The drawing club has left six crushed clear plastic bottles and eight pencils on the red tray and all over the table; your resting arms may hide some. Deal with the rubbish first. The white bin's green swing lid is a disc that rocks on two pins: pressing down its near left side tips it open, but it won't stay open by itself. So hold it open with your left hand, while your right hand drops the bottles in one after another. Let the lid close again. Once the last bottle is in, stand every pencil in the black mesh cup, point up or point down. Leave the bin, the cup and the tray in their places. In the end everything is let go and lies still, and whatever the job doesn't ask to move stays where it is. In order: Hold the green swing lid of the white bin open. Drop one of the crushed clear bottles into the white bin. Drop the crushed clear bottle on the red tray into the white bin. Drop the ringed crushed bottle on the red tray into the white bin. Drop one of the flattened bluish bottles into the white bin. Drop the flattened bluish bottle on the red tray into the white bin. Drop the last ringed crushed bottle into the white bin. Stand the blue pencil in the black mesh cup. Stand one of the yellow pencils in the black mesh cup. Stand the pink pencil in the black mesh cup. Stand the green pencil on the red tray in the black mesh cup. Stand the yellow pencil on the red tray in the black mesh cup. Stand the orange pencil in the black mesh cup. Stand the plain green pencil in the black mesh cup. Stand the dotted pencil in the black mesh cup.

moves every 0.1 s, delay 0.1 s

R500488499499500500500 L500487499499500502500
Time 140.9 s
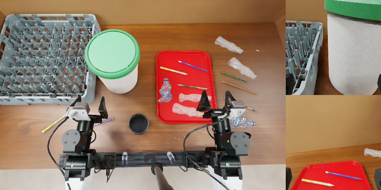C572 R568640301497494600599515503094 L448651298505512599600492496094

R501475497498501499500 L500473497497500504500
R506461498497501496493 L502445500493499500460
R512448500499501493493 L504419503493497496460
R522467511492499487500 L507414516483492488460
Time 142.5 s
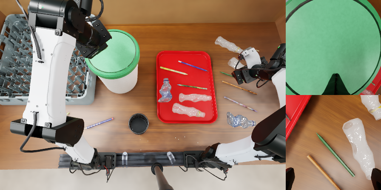C572 R619669340499591542584478549088 L466617334515592536577466554000

R547523543476475483500 L501495503501498497500
R539509533484481486500 L500495503502498497500
R534498528491486488500 L500495503502498498500
R521492517497491491500 L499496503
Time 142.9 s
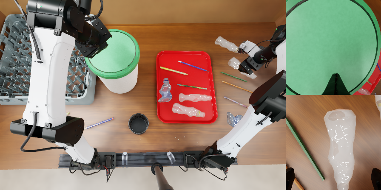C572 R630676350502598520572484568088 L466617334516592536576465555000

R513493512501494494500 L499496503
R505498505500496497500 L500498502
R503501504499497498500
R503503503499497498500
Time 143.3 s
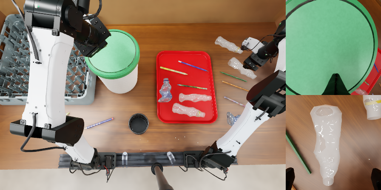C572 R634674352506598520568481571088 L466615334517591538575463555000

R502504503
R501503502
R500501502
R500499502
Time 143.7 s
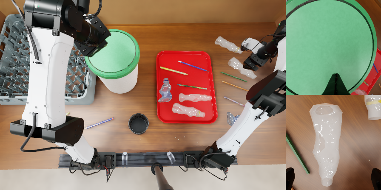C572 R634675353507598519566481573088 L466615335517591538575463555000

R499499502
hold
hold
hold
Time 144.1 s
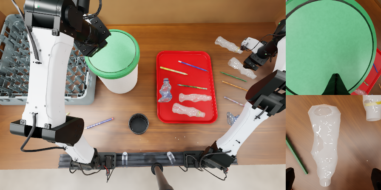C572 R634674353507598519566481573088 L466615335517591538575463555000

hold
hold
hold
hold
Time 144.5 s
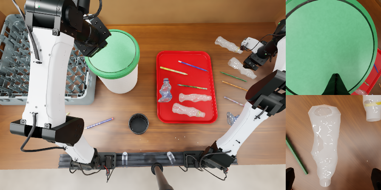C572 R634674353507598519566481573088 L466616334517591538575463555000

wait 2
R495512501495501503500 L497510500499501500500
R490523502489501505500 L494521499498500501500
R489542505489501504500 L490528495
R491556507492501503500 L488522491500500501500
R495547503495502501500 L489512490
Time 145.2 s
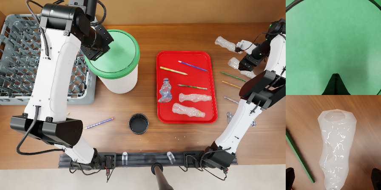C572 R631683354502600508565492575088 L465628336516593533574467558000

R499537499497502501500 L492507492503501500500
R502522496 L495507494503501500500
R503512496500502500500 L496508495
R503507496 L498508495
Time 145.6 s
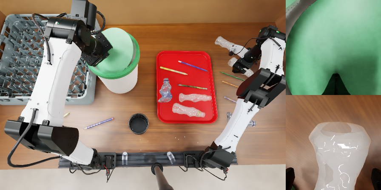C572 R630694355502600507565493576088 L463635335515593533574467558000

R501503494 L499508496
R501497495 L503505496
R501497495 L508503497
R501497495 L511500498
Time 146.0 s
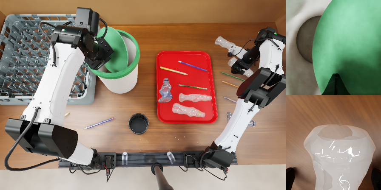C572 R630696355502600507565493576087 L463641335515593532574468558000

R500497497 L514498498503501500500
R501497498 L512495497
R501497499 L507492497
R501497499 L503492497
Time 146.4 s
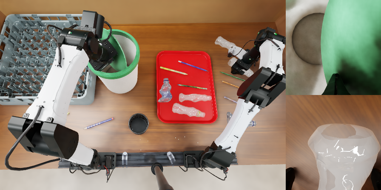C572 R630696355502600507566494575087 L466643335516593533575467558000

R501497500 L503492497
R501497500 L503492497
R501497500 L503492497
R501497500 L502492498
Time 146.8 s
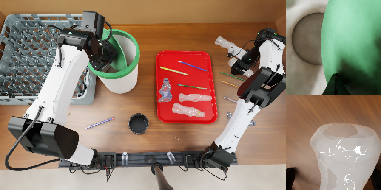C572 R630696354502600506566494575087 L467643335516593533575467558000

R502497501 L501493499
R502497501 L500494500
R502497501 L500497500
R502497501
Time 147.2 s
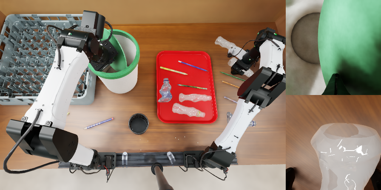C572 R630696354502600506566494575087 L467642334516593534575466557000

R502497501
R501497502
R501497502
R501497502
R501497502
R500499501500500500460
R500500500500500500460
R500500501500500500460
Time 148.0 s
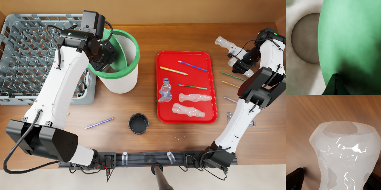C572 R630696354502600506566494575058 L467641334516593534575466557000

R499501500500500500460
R500501500500500500460
R499501499500500500460
R499501499500500500460
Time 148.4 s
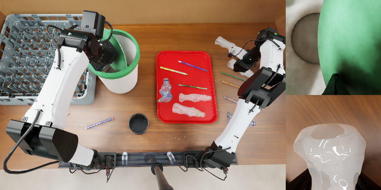C572 R630695354502600506566494575047 L467641334516593534575466557000

hold
R499501499
hold
hold
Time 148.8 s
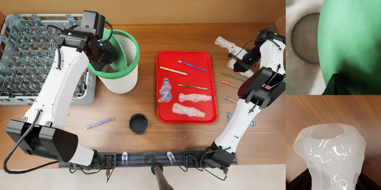C572 R630695354502600507566494575047 L467641334516593534575466557000

hold
hold
R498482498501500499490
R497463496503500499490
R489439497507500499490
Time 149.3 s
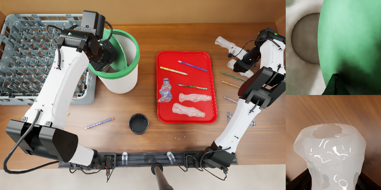C572 R630693353502600507566494575047 L467641334516593534575466557000

R482422499510501500490
R465419502512501507490
R450426506513500514490
R434438510513499522490
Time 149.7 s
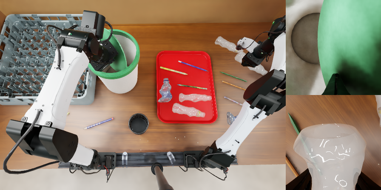C572 R626671351502599514568488573047 L467641334516593534575466557000

R427443514515499525490
R424442513516500527490
R422439510515501528490
R420440508514500530490
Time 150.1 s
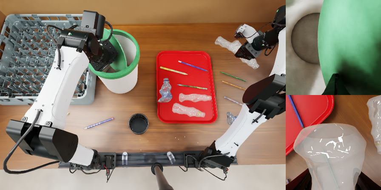C572 R606653353482594527569493572047 L467641334516593534575466557000

R420443510514499530490
R419446507512499531490
R419446506512499531490
R417445502511499531490
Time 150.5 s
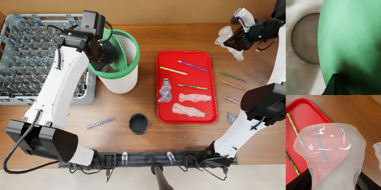C572 R581633356457579543570499571047 L467641334516593534575466557000

R417444499509498532490
R416446496507498532490
R417448494505497532490
R417454491502497532490
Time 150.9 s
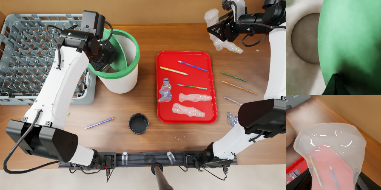C572 R559617358441560553568503573047 L467641334516593534575466557000

R418457490500497531490
R419463489498498530490
R421468490496499528490
R421477490494499526490
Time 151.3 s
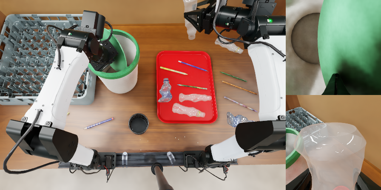C572 R533600357425532558563509577046 L467641334516593534575466557000

R422483492493499524490
R420510501489500520490
R417534510485501516490
R422548510485502511490
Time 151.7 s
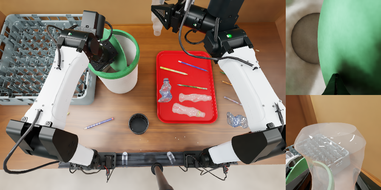C572 R505591352416510553554519582046 L467641334516593534575466557000

R426558510485502507490
R446562506487503503490
R462558502490503502490
R479551502493504500490
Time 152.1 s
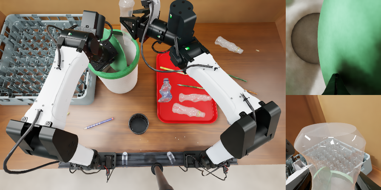C572 R481603350414505551550531581046 L467641334516593534575466557000

R486548503493503499490
R494528504496502498490
R500507504500502499490
R499501505501501499520
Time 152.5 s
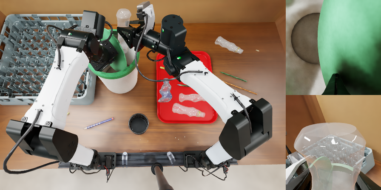C572 R480609349415506552551533579046 L467641334516593534575466557000

R499502504501501499520
R498501503501501499517
R497502503
R497502503
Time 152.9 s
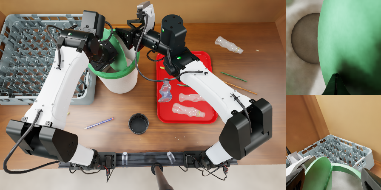C572 R480609349415506553552533579065 L467641334516593534575466557000

R497501503
R498501503
R498501503
R498501503
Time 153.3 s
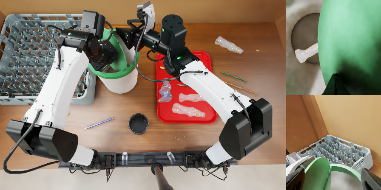C572 R480609349416506554552533579065 L467641334516593534575466557000

R498501502
R498501502
R498501502
R498501502
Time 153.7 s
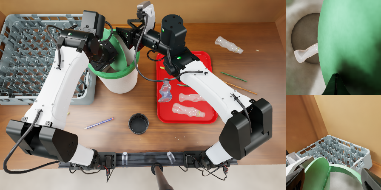C572 R480609349416506554553532579065 L467641334516593534575466557000

R498503502
R498504501
R499503500
hold
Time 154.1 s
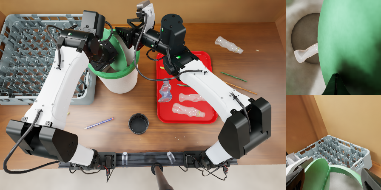C572 R480609350416506554553532579065 L467641334516593534575466557000

hold
hold
R516494492
R533488485501500502500
R553499477492506502511
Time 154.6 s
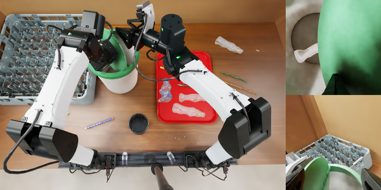C572 R482611349416508554553533578065 L467641334516593534575466557000

R568508472484511503511
R570523469473518505505
R568537470464524506500
R566547473460531507500
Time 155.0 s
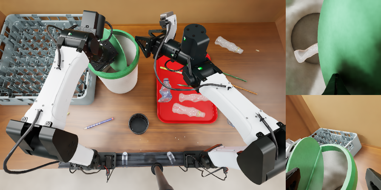C572 R500616342423519561562546563075 L467641334516593534575466557000

R567548476460536508500
R567546477461539507500
R568546477462541507500
R565543480464543506500
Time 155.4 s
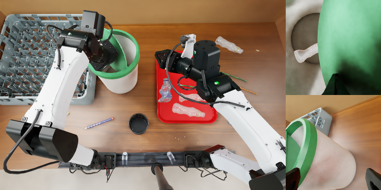C572 R520633333445550567575565513075 L467641335516593534575466557000

R563542482465544506500
R562549482464545504500
R561551484464546502500
R559548484465546501500
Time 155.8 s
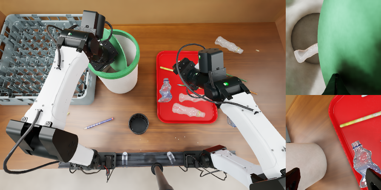C572 R539650324473579555569556454075 L467641335516593534575466557000

R557543482467546500500
R555536481470546499500
R553534481472545498500
R546530484476540498500
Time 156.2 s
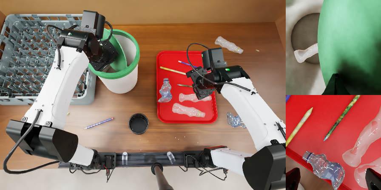C572 R559668315496598520534520408075 L467641335516593534575466557000

R540526485480535498500
R528517489486526498500
R519511491490519499500
R511505495495512499500
